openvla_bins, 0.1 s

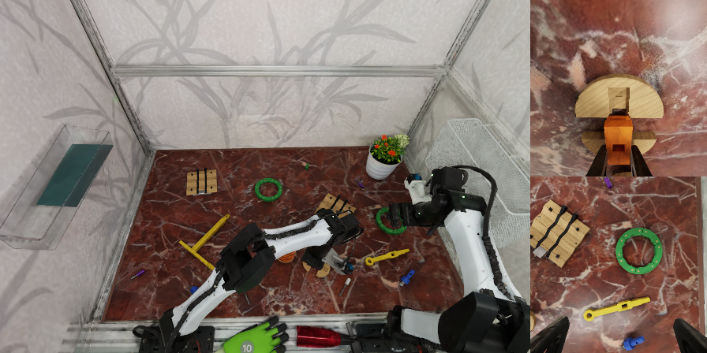R 422 122 812, -1 24 97, 100 -1 1, 93. L 154 274 886, -7 59 80, -48 69 -55, 20. Camera 885, 1 -63 -78

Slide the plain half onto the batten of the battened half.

128 128 128 128 128 128 255 130 129 127 128 128 128 45
